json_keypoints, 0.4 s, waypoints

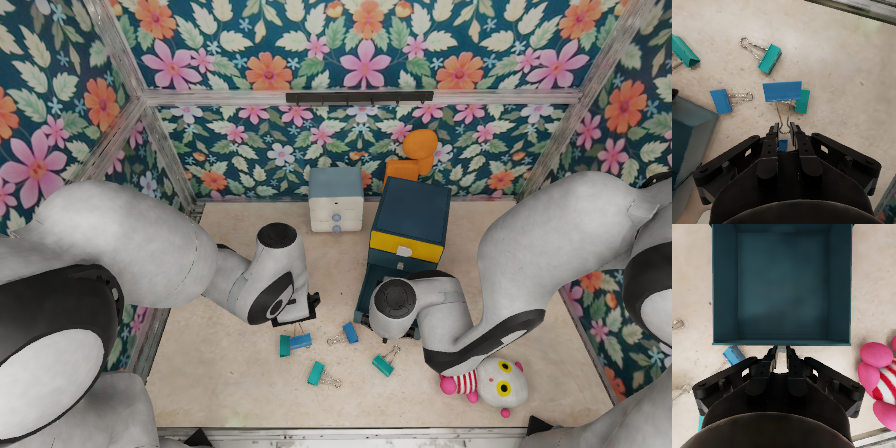R 301 -55 45, 23 -8 -97, -32 -95 0, 14. L 326 172 92, 0 0 -100, -19 98 0, 18. Camera -51 77 889, 65 -1 -76, -3 -100 -1
{"right": {"points": [273.1, -45.3, 161.5, 306.1, -38.8, 45.0, 295.2, -70.9, 45.1]}, "left": {"points": [326.7, 172.3, 211.8, 322.9, 190.6, 91.8, 330.0, 153.7, 91.8]}}

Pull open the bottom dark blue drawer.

{"right": {"points": [272.2, -45.4, 163.2, 311.4, -21.4, 46.8, 288.7, -88.5, 46.9]}, "left": {"points": [326.8, 172.4, 212.0, 324.6, 182.2, 92.0, 328.4, 162.6, 92.0]}}
